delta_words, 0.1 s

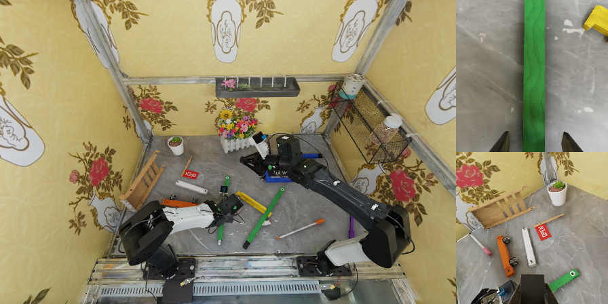R 59 588 458, -83 39 40, 51 28 81, 18. L -34 848 362, 4 87 49, 99 1 -10, 45. Camera 889, -1 76 65, 100 1 0

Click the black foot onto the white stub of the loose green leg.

R right 0 tipaway 0 close 17 L left 1 down 13 away 6 tipaway 0 open 1
